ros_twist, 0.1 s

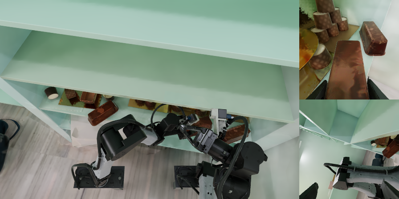R 108 -95 379, 56 83 0, 28 -19 -94, 91. L 236 -212 70, 27 -90 -34, -96 -29 0, 56. Camera -84 20 917, 48 -2 -88, 0 -100 2

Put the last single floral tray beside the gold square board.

right_twist: {linear: {x: 0.000, y: 0.000, z: 0.000}, angular: {x: 0.00, y: 0.00, z: 0.00}}
right_gripper: {position: 0.092}
left_twist: {linear: {x: 0.005, y: -0.004, z: 0.019}, angular: {x: 0.00, y: 0.00, z: 0.00}}
left_gripper: {position: 0.054}
